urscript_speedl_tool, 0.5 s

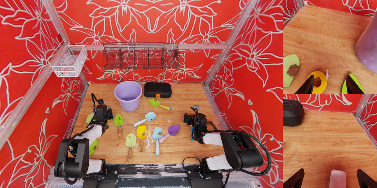R 372 813 484, 15 45 88, 99 -11 -12, 92. L -258 783 495, -15 59 79, 97 -5 23, 53. Camera 894, 0 77 64, 100 0 0

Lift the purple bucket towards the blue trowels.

speedl(in_tool([0.000, 0.000, 0.000, 0.00, 0.00, 0.00]), a=5) # right
rq_move(0) # right
speedl(in_tool([0.159, 0.053, -0.025, 0.07, -0.30, -0.25]), a=5) # left
rq_move(115) # left
